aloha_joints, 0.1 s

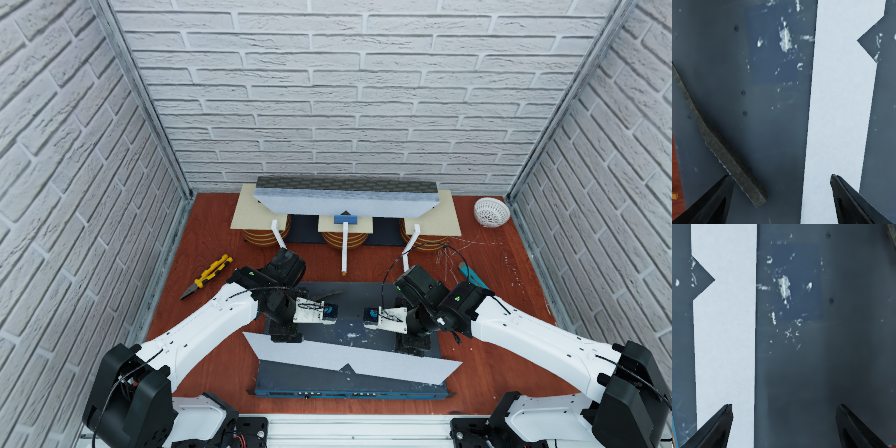R joints 46 76 55 -49 -6 -40, 190 -86 118, 16 32 -94, 99 -9 13, 73. L joints -30 77 55 -54 13 65, 212 137 115, 10 -32 -94, -99 9 -14, 72. Camera -118 64 890, 63 -1 -78, 0 -100 1
[-0.526, 1.339, 0.958, -0.936, 0.220, 1.126, 0.78, 0.797, 1.334, 0.957, -0.851, -0.107, -0.696, 0.79]

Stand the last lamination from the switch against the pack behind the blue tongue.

[-0.564, 1.297, 0.878, -0.949, 0.272, 1.104, 0.78, 0.866, 1.275, 0.852, -0.830, -0.152, -0.589, 0.78]
